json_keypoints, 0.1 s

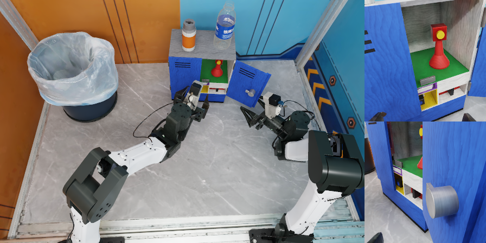R 453 -257 127, 77 63 -3, 63 -77 0, 75. L 468 -57 184, 90 -41 -14, -43 -90 -10, 72. Camera 2 18 860, 47 -3 -88, -5 -100 0
{"right": {"points": [359.8, -333.2, 130.7, 422.8, -220.7, 126.3, 482.8, -294.2, 126.7]}, "left": {"points": [360.1, -6.9, 201.2, 448.2, -97.9, 179.1, 487.7, -15.4, 188.6]}}

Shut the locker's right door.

{"right": {"points": [330.3, -297.1, 124.7, 405.0, -191.7, 120.5, 457.1, -272.6, 119.3]}, "left": {"points": [340.4, 41.1, 219.3, 421.2, -45.0, 180.6, 457.1, 6.7, 193.9]}}
